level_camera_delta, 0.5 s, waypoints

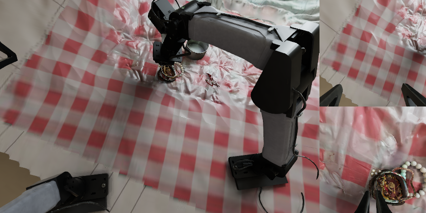R 33 494 363, -18 96 19, 98 17 5, 11. L -320 239 175, -5 87 49, 99 -2 13, 92. Camera 554, 4 94 33, 100 -4 0

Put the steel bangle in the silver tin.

R503530496495498495499 L500500500
